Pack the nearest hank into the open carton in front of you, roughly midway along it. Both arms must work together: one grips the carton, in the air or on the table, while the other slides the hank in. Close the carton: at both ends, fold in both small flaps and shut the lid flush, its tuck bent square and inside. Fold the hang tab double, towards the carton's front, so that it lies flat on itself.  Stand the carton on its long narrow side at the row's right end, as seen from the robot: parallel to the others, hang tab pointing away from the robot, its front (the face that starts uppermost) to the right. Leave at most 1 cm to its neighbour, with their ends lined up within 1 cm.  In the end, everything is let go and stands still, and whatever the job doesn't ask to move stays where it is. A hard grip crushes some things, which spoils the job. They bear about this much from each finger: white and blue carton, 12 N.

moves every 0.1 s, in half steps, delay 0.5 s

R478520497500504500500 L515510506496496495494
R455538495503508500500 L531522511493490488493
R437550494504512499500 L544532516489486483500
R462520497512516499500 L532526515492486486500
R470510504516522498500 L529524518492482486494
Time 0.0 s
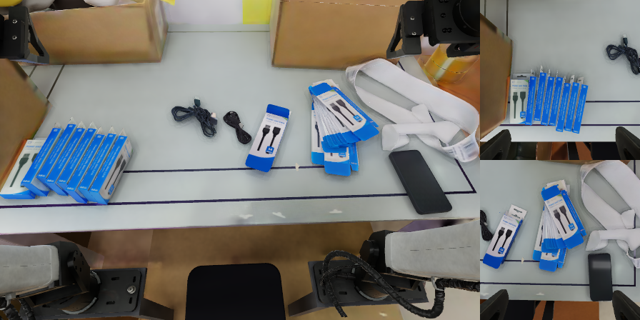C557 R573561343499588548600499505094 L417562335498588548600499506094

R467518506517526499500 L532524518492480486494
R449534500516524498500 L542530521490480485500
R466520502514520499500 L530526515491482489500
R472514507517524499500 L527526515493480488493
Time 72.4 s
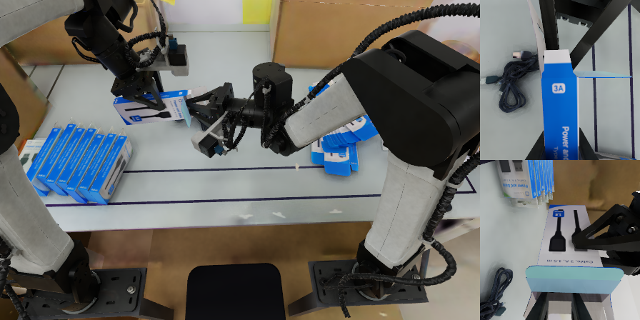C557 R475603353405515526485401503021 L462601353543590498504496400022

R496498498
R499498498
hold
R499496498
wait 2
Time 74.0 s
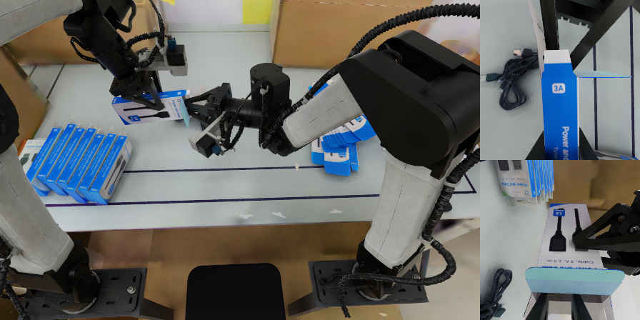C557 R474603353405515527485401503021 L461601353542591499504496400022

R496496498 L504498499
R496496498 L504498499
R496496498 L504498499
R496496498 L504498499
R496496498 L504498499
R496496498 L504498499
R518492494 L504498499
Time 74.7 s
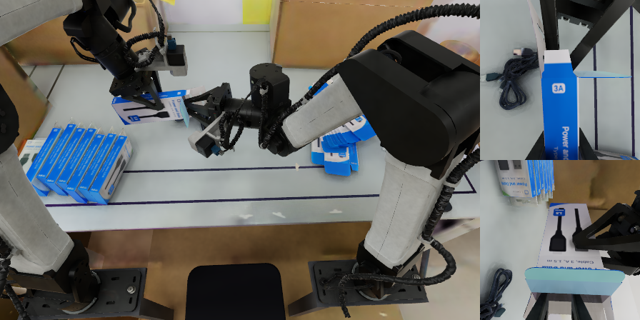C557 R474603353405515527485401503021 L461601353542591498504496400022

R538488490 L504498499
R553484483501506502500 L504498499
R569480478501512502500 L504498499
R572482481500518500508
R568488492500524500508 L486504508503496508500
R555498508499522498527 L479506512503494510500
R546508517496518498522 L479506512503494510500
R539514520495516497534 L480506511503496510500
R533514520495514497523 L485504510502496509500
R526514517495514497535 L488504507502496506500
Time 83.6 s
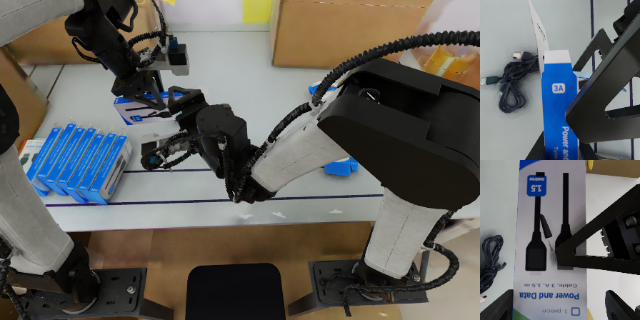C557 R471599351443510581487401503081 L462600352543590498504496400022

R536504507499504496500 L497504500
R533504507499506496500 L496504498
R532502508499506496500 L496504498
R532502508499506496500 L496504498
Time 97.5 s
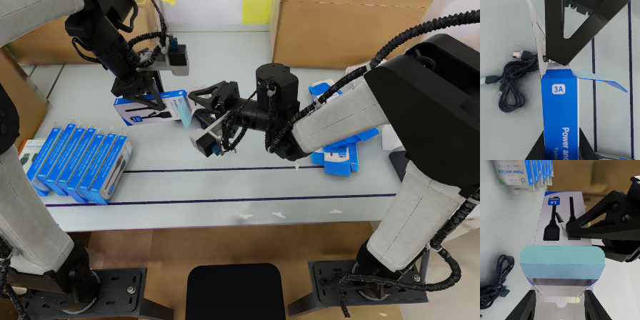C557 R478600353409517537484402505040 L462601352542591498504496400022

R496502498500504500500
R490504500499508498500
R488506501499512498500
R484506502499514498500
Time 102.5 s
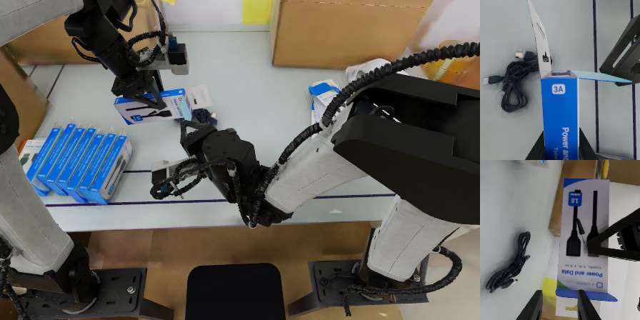C557 R476606341443518580478403507031 L462601353543590500504497400022

R506454513507502509500 L499500493
R499468506505500506500
R494486499
R494498499
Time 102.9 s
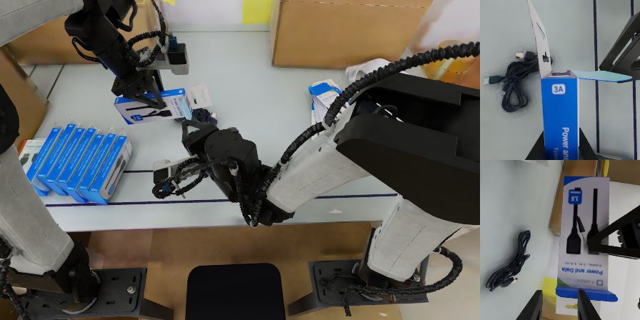C557 R476606341443518580479403507031 L462601353543590500504497400022

R496500501
R496500501
R496500501
R496500501
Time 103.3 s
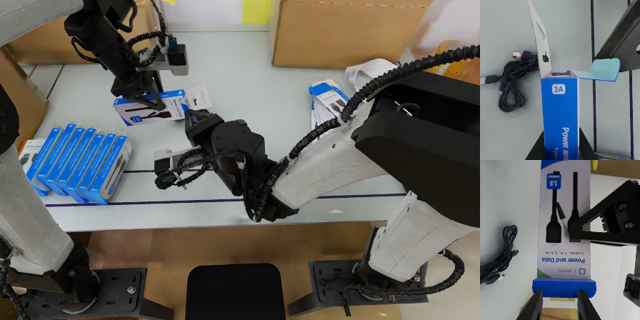C557 R478600343444513582484401504031 L462601352543590498504496400022

R496498501
R496500501
hold
R499504498
R499506498
R499506498
R501506502
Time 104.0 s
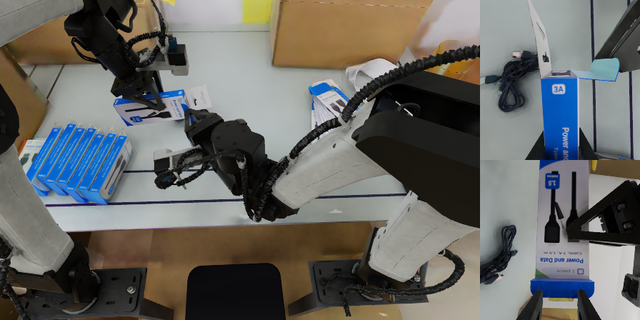C557 R477600343444512582484401503031 L462601352543590498504496400022

R501506504
R501506507
R503506510
R503506510
R503508508
R502508506
R502510503
R502510503
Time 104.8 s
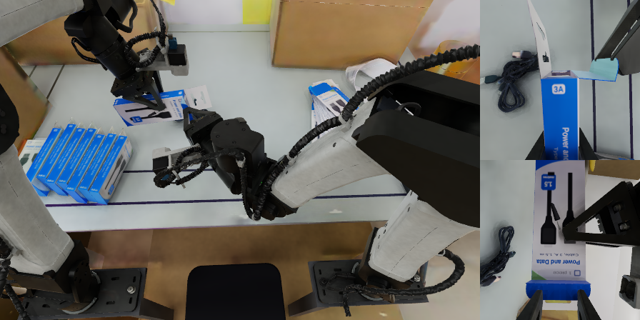C557 R477599344443512582484401503031 L462601352543590498504496400022

R502510503
R502510503
R502508503
R501508502
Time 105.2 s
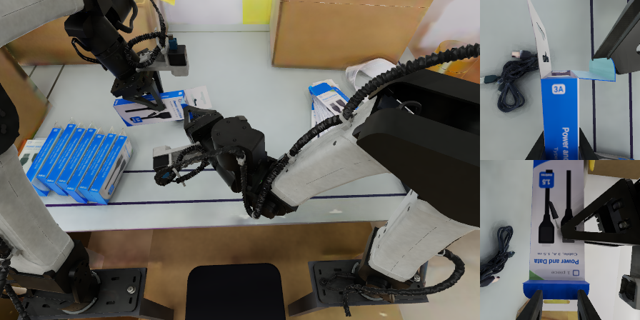C557 R477599344444512582484401503031 L462601352543590498504496400022

R500508500
R500506500
R500506500
R500506500
R500504500
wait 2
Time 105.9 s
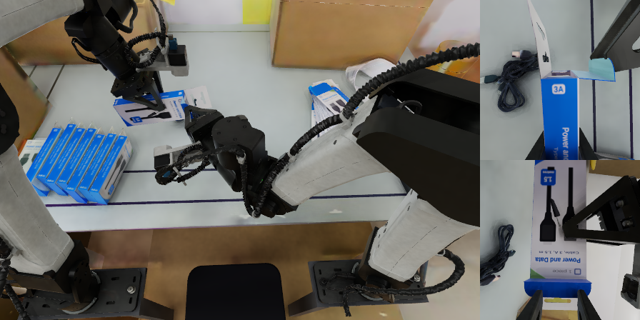C557 R478600344444512582484401504031 L462601352543590498504496400022

hold
R499500488
R496498475
R482500474
R472502474
R466502489
R461504503
R468504518501506502500
R477504523501506502500
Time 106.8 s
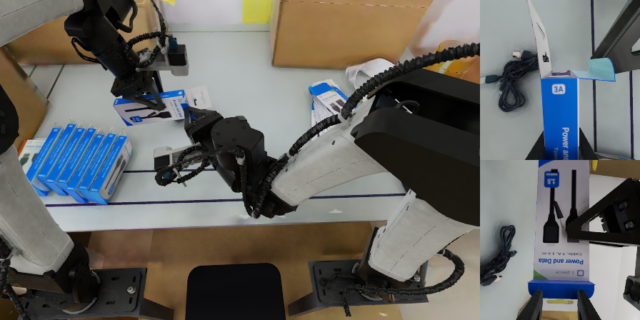C557 R476600343443513581483402504031 L462601352543590498504496400022

R493502521
R505496516
R518492514
R525490509
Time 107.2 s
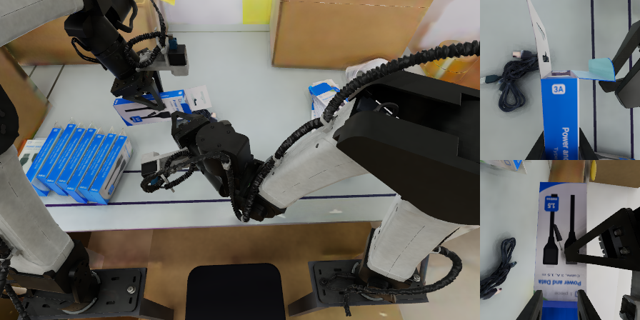C557 R469601343442513580483402503031 L462601352543590498504496400022

R528490503
R531488501
R537488501
R538480503
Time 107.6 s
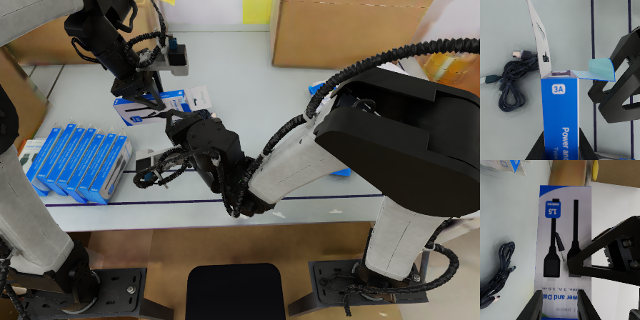C557 R469602346443513581482402504031 L462601352543590498504496400022

R535478503
R534478504 L499500496
R533478507504504505500 L499500496
R532478508504504505500 L499500496
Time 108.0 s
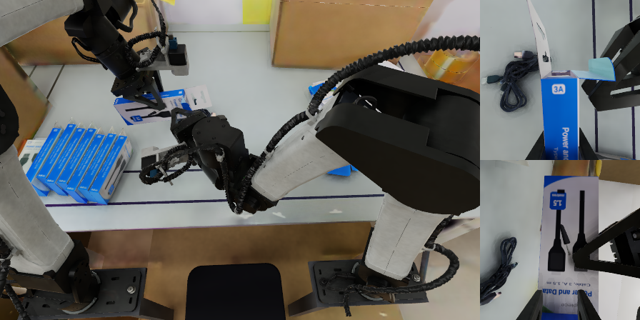C557 R471603346443515581481402504031 L462601353543590499504497400022

R528478506504504505500 L499500496
R524478504502502506500 L499500496
R518478501502502506500 L499500496
R519480498 L499500496
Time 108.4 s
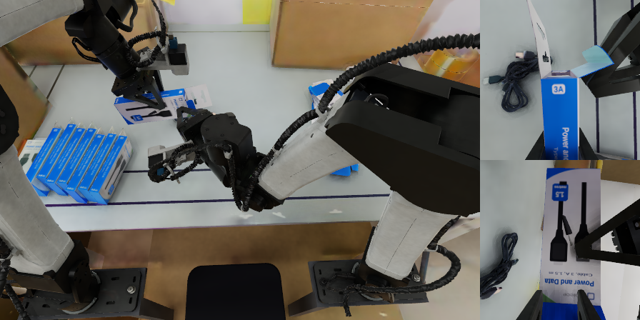C557 R474603348443515580481402505031 L462601353543590500504498400022

R518480496504502505500
R518480496504502505500
R519480498504504505500
R519480498504504505500
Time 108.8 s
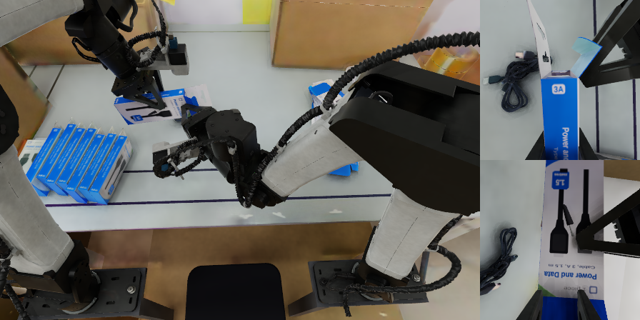C557 R475603349443515580481402505031 L462601353543590499504497400022

R518480501504504505500
R515484503502506503500
R509488505502506503500
R508492507502506503500
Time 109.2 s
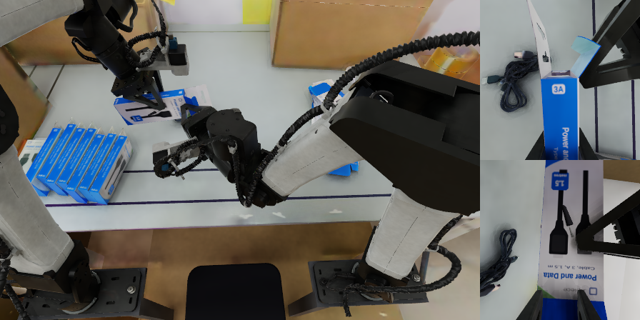C557 R475602348442515580481402505031 L462601353543590499504496400022

R507494505
R507494505
R504494505
R502496503
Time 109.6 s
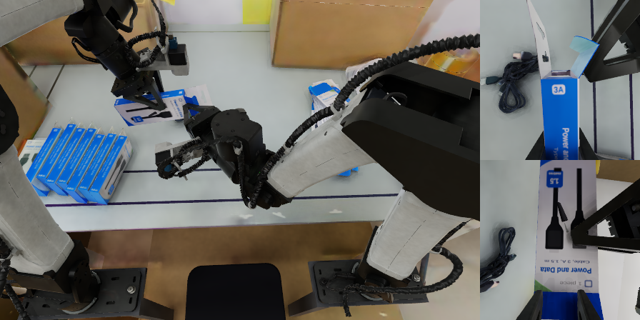C557 R476601348441514580482402504031 L462601352543590498504496400022

hold
hold
hold
R496502498
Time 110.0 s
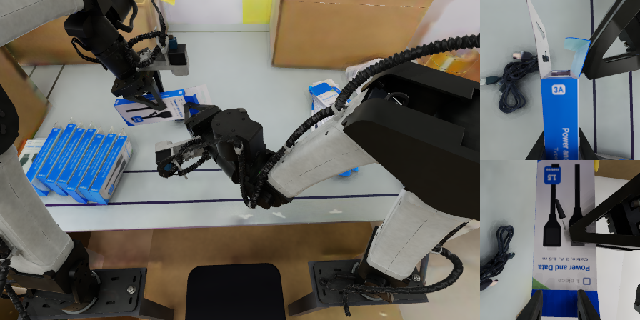C557 R477600349443513581483402504031 L462601352543590498504496400022

R496502498
R496504498
R496504498
R496504498
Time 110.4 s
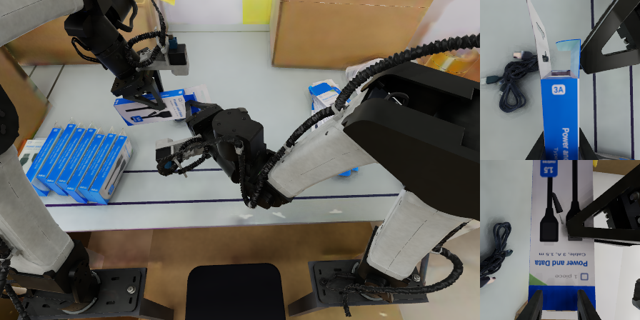C557 R477600349444512582484401503031 L462601352543590499504496400022

R496502498
R504500486
R511496476
R519496470494486499500
R522492470490478500500 L501500504
R511496476489476499500 L502500509
R504512479488470497500 L502500509
R495528478485466494500 L502500509
R498534478485466491500 L502500509
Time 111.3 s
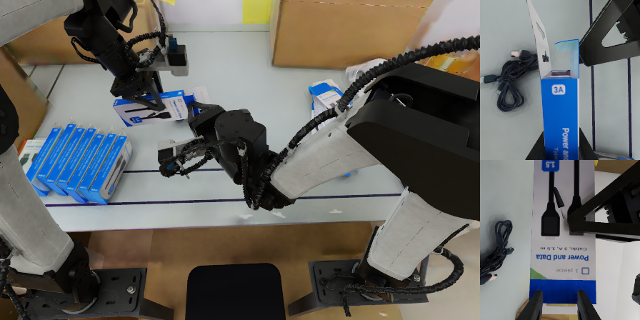C557 R481598347444511582484401503031 L462601352542591497504495400022

R494528482487466493500 L502500509
R488522484488464494500 L502500509
R486524488488464494500 L502500509
R483524485489468493500 L501500507
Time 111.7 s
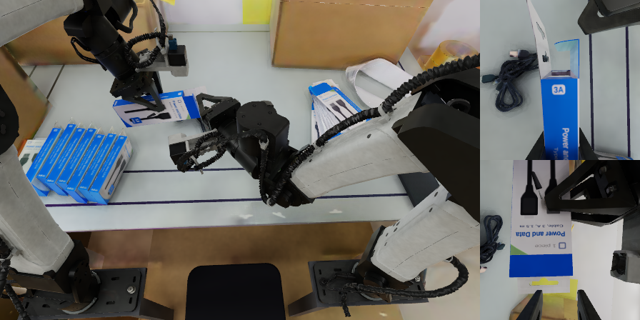C557 R485596348438511577486401503031 L462601351542591497504495400022

R479520481491474495500 L501500504
R476518476492480493500
R478518479492484493500
R482518484492488493500
